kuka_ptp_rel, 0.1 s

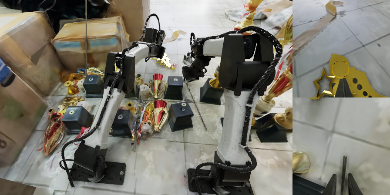R joints 4 128 96 -45 -11 -10, 477 -150 16, 23 20 -95, 26 -95 -13, 19. L joints -15 157 140 -16 11 7, 682 -4 60, 74 -39 -55, -46 -89 0, 0. Camera -83 3 550, 62 9 -78, 9 -100 -4

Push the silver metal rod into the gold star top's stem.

R: PTP_REL {A1 -0.03, A2 0.10, A3 0.07, A4 -0.06, A5 -0.10, A6 -0.04}
R: GRIP(16.4)
